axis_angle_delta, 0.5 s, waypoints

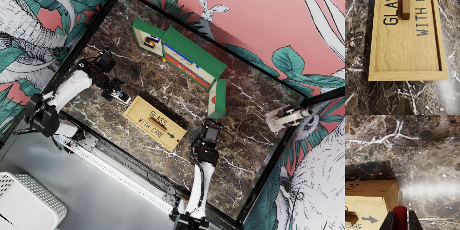R 288 -186 124, 19 26 -95, -24 -92 -30, 15. L 264 188 115, -5 -64 -77, -100 8 0, 0. Camera 203 -116 1229, 10 7 -99, 53 -85 0

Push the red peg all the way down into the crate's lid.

right position: -4.3 5.1 1.9; rotation: -0.07 0.81 -0.58 35.8; gripper: 0.0
left position: 0.0 0.0 0.0
